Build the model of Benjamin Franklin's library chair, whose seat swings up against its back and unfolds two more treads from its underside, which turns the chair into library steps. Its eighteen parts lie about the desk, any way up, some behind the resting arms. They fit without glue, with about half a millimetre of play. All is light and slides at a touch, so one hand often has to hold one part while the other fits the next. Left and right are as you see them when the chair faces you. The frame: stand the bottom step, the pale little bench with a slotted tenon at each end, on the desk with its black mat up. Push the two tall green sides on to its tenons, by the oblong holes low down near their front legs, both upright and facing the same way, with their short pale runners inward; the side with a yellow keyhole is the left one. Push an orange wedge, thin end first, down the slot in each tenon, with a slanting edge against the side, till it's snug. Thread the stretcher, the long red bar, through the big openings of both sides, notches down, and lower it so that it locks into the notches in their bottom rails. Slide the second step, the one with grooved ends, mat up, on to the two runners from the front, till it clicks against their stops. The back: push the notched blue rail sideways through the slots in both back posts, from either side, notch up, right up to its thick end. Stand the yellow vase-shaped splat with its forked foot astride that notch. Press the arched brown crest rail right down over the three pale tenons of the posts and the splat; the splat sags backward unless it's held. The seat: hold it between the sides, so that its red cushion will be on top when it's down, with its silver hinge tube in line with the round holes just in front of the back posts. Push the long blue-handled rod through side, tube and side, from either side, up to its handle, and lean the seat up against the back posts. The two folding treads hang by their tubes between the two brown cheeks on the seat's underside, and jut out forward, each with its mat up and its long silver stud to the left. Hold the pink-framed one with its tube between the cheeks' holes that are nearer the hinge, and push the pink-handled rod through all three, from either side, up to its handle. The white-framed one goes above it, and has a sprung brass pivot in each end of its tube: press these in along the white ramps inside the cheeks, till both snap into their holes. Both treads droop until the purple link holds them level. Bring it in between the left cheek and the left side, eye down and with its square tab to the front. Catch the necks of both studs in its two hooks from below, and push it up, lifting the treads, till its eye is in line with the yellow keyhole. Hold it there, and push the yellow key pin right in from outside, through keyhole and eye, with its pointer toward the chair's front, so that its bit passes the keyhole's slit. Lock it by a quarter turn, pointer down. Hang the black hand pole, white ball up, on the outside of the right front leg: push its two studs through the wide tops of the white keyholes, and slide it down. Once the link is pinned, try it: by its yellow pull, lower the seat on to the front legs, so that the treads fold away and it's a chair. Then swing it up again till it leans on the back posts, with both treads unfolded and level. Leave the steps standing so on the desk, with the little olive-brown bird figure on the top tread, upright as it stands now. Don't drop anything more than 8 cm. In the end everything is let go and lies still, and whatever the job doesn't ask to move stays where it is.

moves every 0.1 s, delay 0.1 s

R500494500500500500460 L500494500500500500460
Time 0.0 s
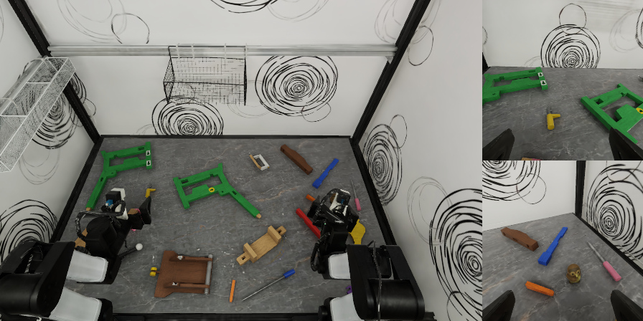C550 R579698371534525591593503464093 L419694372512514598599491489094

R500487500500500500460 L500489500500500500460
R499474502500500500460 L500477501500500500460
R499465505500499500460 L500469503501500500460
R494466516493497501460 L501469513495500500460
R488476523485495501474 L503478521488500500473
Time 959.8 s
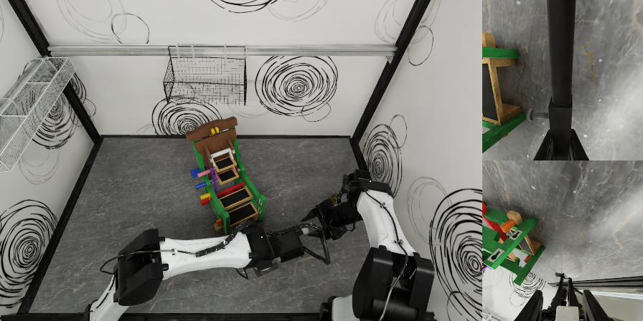C550 R552689345443582508545540420038 L519707332505591542542536417016

R493499490494500505500 L501500504503499500490
R494500492495500504500 L501500504
R496501494496500502500 L501500502
R498501496497500502500 L502500501
R498501497 L501500501
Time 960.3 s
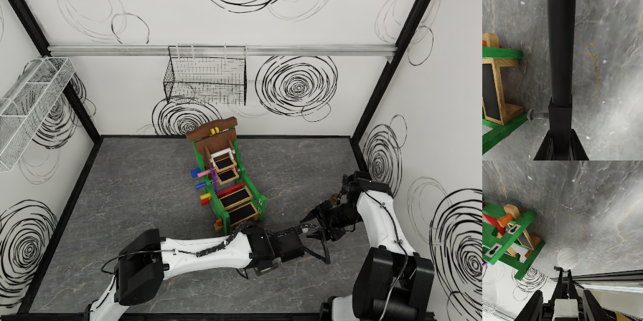C550 R550688344440580506544539419038 L518707333504590544543538418016

R498501497
R499501497
R499502497
R499502497
R499502498
R499502498
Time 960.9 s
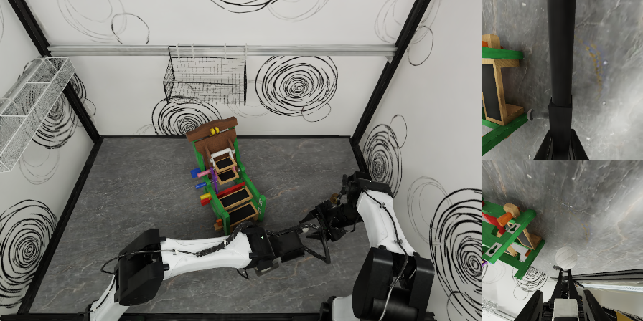C550 R550688343440580506544539419038 L519707333504590544543538418016

R499502498
R499502498
R497504498
R496506498497500500500
R493509499
R492510501498500499500
R492511503
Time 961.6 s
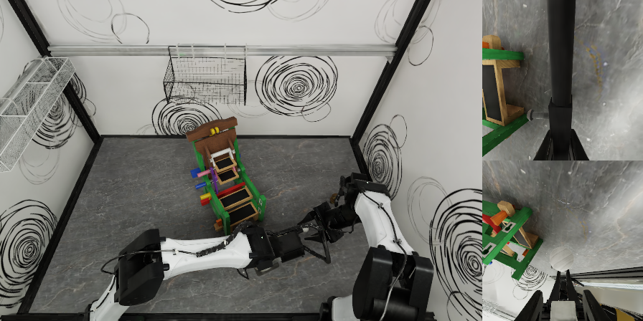C550 R548689342439579503544537418038 L519707334504589545543539418016

R493511504499501498500
R493512505
R493512505499502498500
R494512505
R496511506
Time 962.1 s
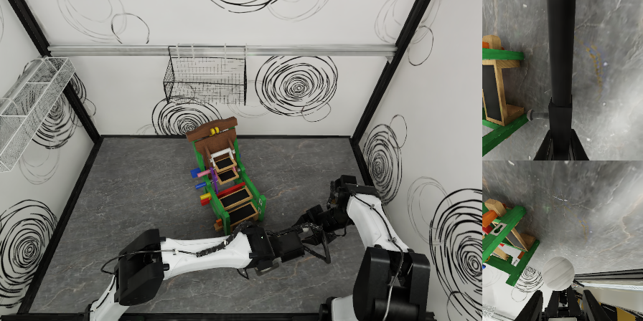C550 R544693342439579501544535417038 L519707334504589545543539418016

R498510506
R498509506
R497510506
R498509505
R498508505
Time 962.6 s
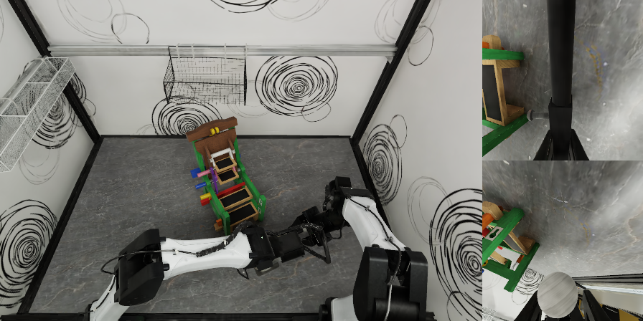C550 R542696342439579501543534416038 L519707334504589545543539418016

R499507505
R499506504
R501505504
R501504504
R501504503
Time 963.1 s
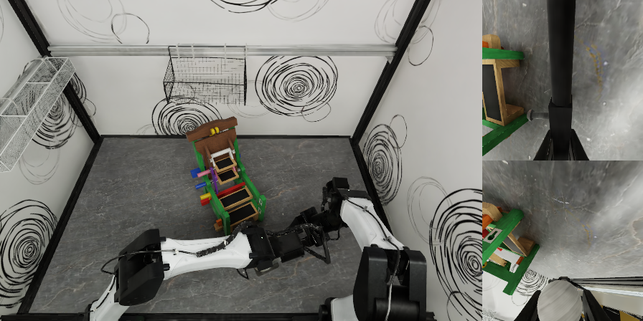C550 R541697342439580502543535416038 L519707334504589545543539418016

R501504503
R501504503
R502503503
R502503503
R502503503
R502503503
R502503503
R502503503
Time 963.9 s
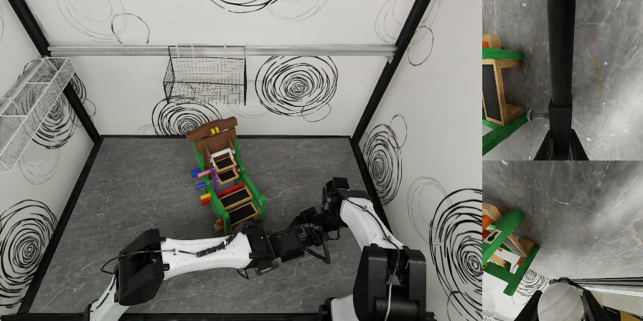C550 R541698343439580502542534416038 L519707334504589545543539418016

R502502502
R501501502
hold
hold
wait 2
R501501500501500499462
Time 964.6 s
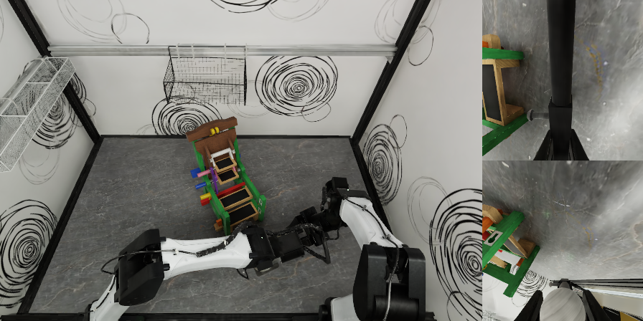C550 R542698343440580502543534416038 L519707334504589545543539418016

R501500500501500499462
R501500500500500500484
R501500500500500500488
R501500500500500500488
R501500500500500500488
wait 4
L501500500500500500518
L501500500500500500518
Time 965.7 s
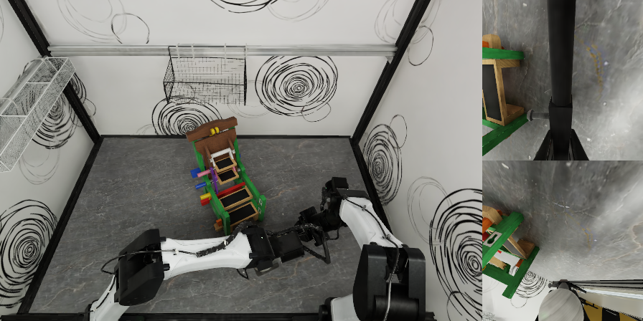C550 R542698343440580502543534417012 L519707334504589545543539419016

L501500500500500500516
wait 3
L500496498
L500492496
L500487494
L500481493
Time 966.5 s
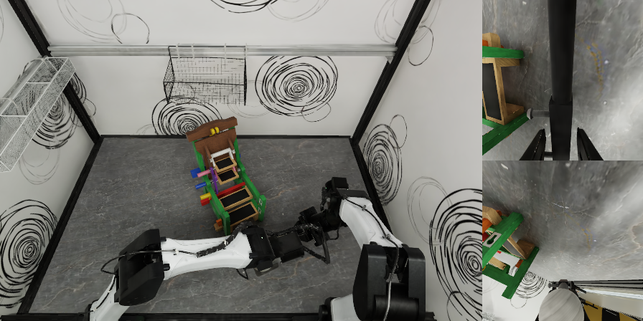C550 R542698343441580502543534417012 L518707333503590544543539419033

L500478492
L499477492
L498477494
L499477496
R503495506505497498490 L499479498
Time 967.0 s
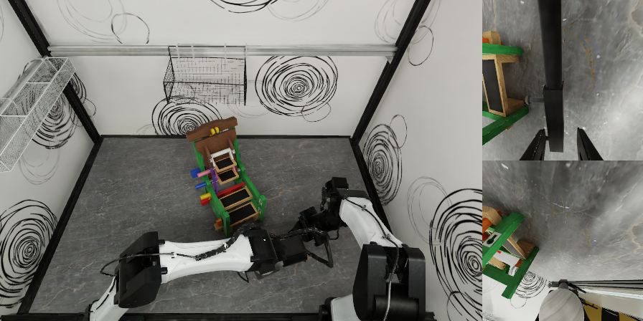C550 R542698343441580502543534417012 L518704330502590544542539418033

R507490512509495496490 L499481500
R514482521516491492490 L500483501501500497500
R520477527521488489490 L501483501501500497500
R528471531525485485490 L501482501501500496500
R532468532527483482490 L501483501501500496500
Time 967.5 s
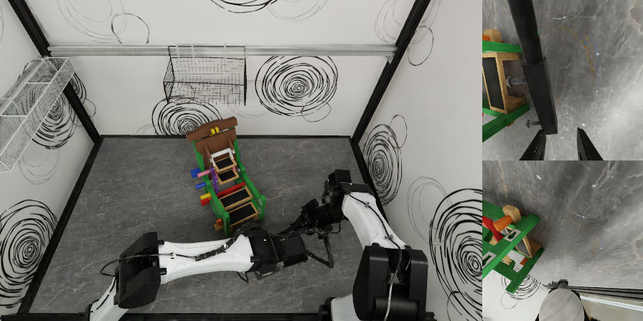C550 R545693349445583509553543427012 L518703330501590543542539418033

R532467531527480480490 L501483501501500497500
R531468529527479478490 L501483500501500496500
R523474526526477478490 L503489507506500498500
R517480525525477478490 L504495515510501500500
R506486525525475479490 L505503524517501503500
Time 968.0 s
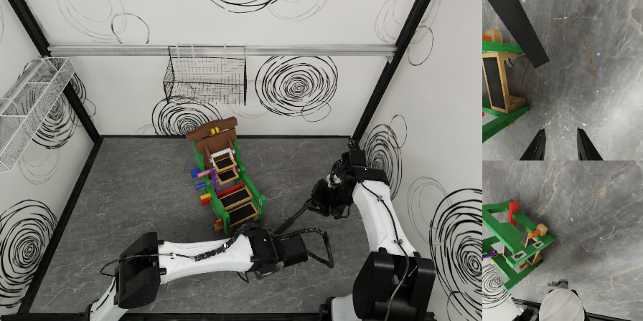C550 R554681359460588525577547458012 L518703330501589545542540419033

R497487529528474479490 L505513531522502506500
R488486532530473480490 L503521532523502509500
R483484534532473480490 L501522531523502511500
R481483533532474481490 L501514527522502509500
R480482532533474481490 L501508524520502507500
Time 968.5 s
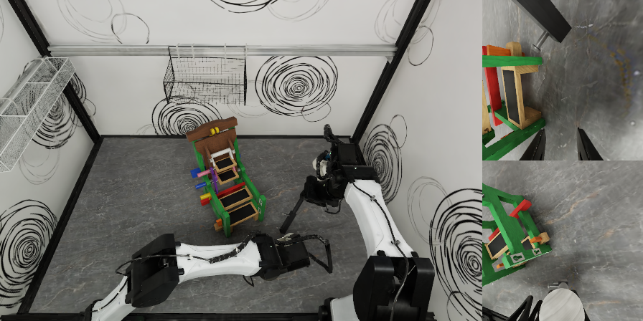C550 R550680365468588536594535499012 L519710340495577563536561429033

R479480531532476483490 L500503519517502506500
R479478529532478484490 L500501515514502505500
R479476527531481486490 L499500510510501504500
R480475524529483487490 L499499507506501503500
R479476518525488490490 L499499504504501502500
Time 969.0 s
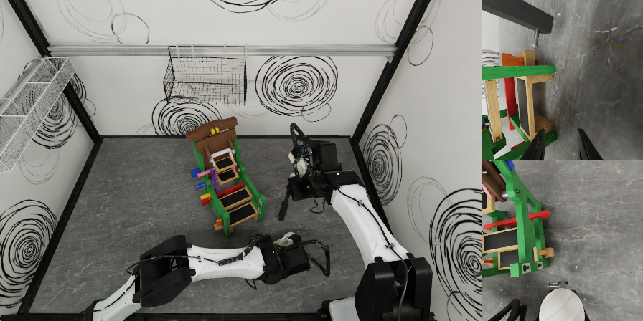C550 R540679371470581550593513536012 L519712345491566575532573439033

R479477512521492493490 L499499503503501502500
R482481507516496496490 L499499502
R486482505512500498490 L498500502
R493483507510502500490 L498500502
R497485507509503501490 L498500502
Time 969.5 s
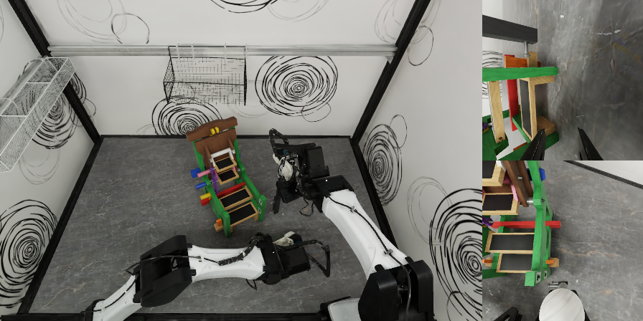C550 R533677372469577556588500548012 L519712346492565576531574440033

R500485508508503502490 L498500501
R500485508508503502490 L498500501
R499485508508503502490 L498501501
R499485508508503502490 L498501501
R499485508508503502490 L498501501
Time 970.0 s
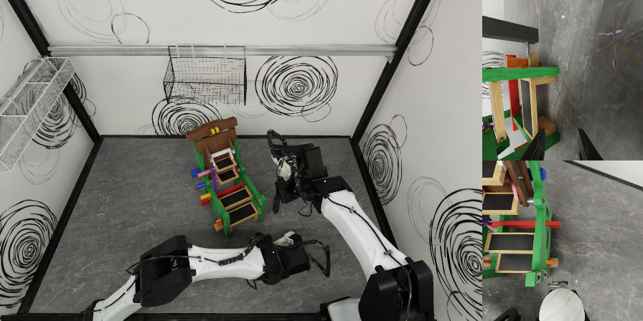C550 R533677372470577557588498548012 L519712346491564576531574441033

R499485508508502503490 L498501501
R499485508508502503490
R498485508508502503490
R498485507508502503490
R499485507508502503490
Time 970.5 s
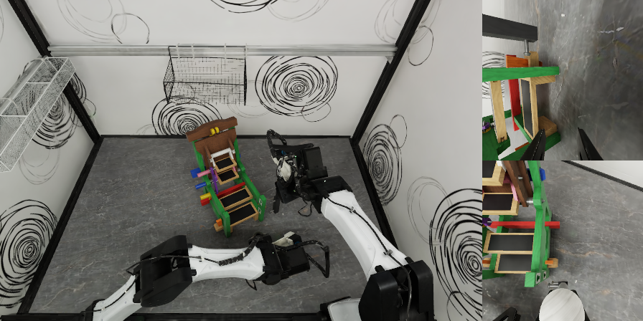C550 R533677372471576557588498548012 L519712346491564577530575441033

R499485507507502503490
R498485507507502503490
R498485507507502503490
R498485507507502503490
R498485507507502503490
R498485507508502503490
R499486507507502503490
R499490505505502502490
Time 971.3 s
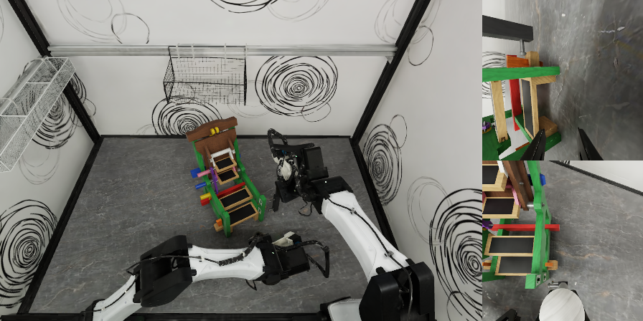C550 R532675373470574560588498547012 L519712346491563577530575441033

R499495504503502501490
R500496504
R500496504
R500496504
R500496504
R500496504
R500497503
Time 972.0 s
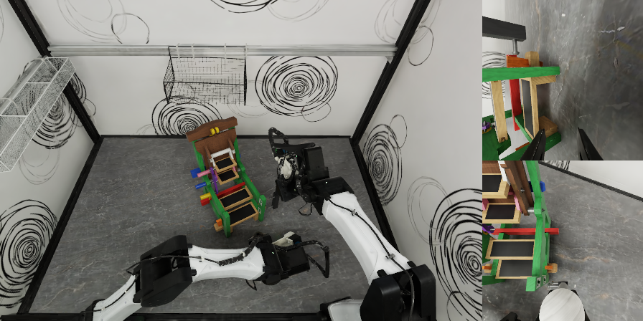C550 R532674373470573561589497546012 L519712346491563577530575441033

R499498502
hold
hold
hold
hold
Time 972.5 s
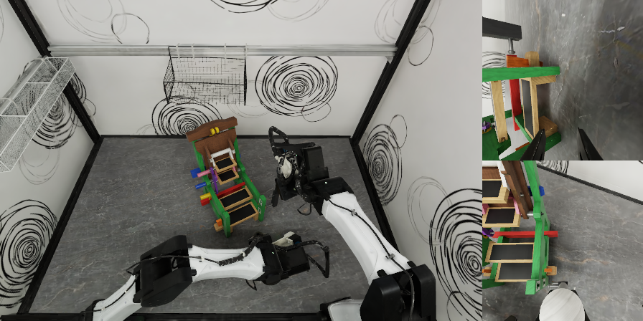C550 R532673374470572563589497545012 L519712346491563577530575441033

R499500498
R497500498
R496500497
R495499497
R496499497
R496500497
R496500496501500500490
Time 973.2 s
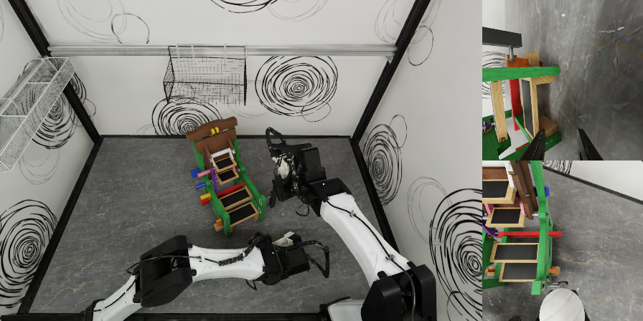C550 R530673373470572563589497546012 L519712346491563577530575441033

R496500496
R497500498
hold
hold
hold
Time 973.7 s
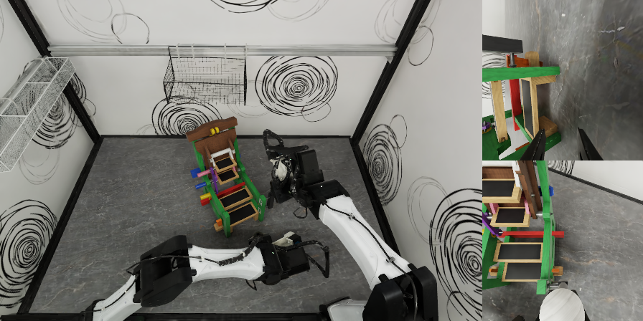C550 R528673372469571563589497546012 L519712346491563577530575441033

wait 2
R500500499
R499500498
R498499497
R497499497
R497499497
R497500497
R497500498
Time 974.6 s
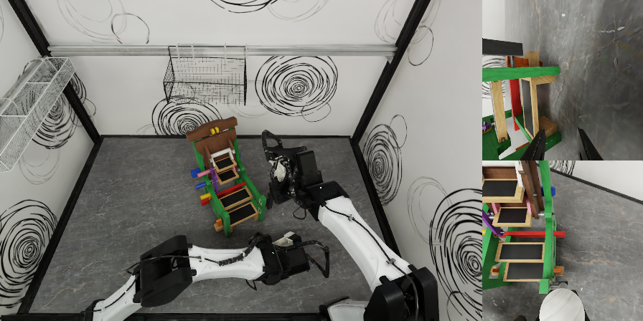C550 R527673371469571563589497546012 L519712346491563577530575441033

R497500498
R498500498
R498500498
R498499498
R497499497
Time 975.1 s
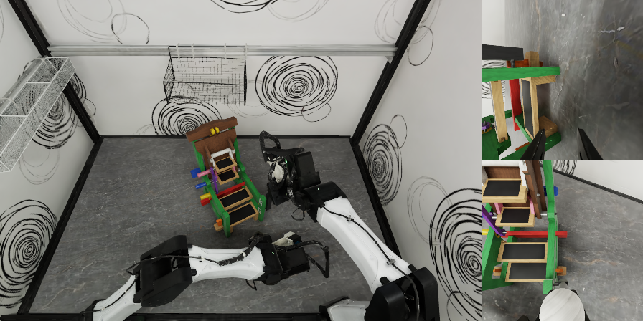C550 R526673371469571563589497546012 L519712346491563577530575441033

R497500497
R497500497
R497500497
R497500498
R498500498
